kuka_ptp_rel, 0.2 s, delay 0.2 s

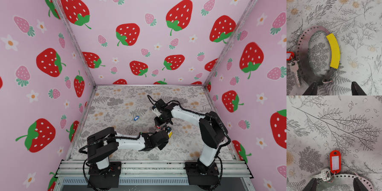R joints 39 106 73 -44 -5 6, 293 -56 66, 11 20 -97, 54 -83 -11, 49. L joints -71 98 50 -2 -13 -15, 170 -77 68, 41 -52 -75, -78 -62 1, 45. Camera -112 61 888, 63 0 -77, 0 -100 0

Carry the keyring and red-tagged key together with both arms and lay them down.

R: PTP_REL {A1 0.01, A2 0.00, A3 0.04, A4 -0.18, A5 0.09, A6 -0.09}
R: GRIP(48.2)
L: PTP_REL {A1 0.03, A2 -0.14, A3 0.01, A4 -0.09, A5 0.00, A6 -0.01}
L: GRIP(44.3)
